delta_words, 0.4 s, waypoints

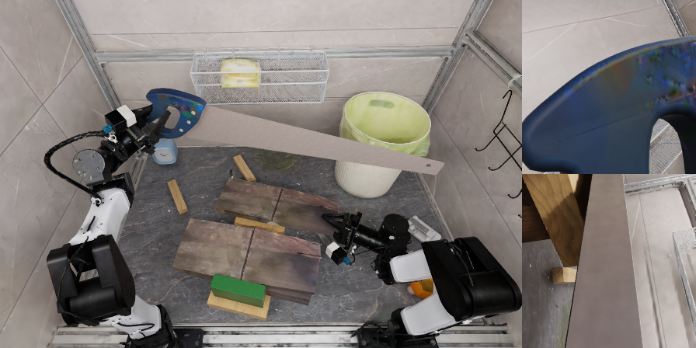R 175 720 426, -86 6 51, 4 -98 18, 19. L -238 401 528, 72 -37 58, 69 44 -58, 27. Camera 876, -1 77 64, 100 2 0

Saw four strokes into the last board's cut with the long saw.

R left 12 up 79 near 8 tipaway 3 ccw 3 tipleft 4 close 19 L left 118 up 37 near 1 tipnear 3 ccw 14 tipleft 5 close 27
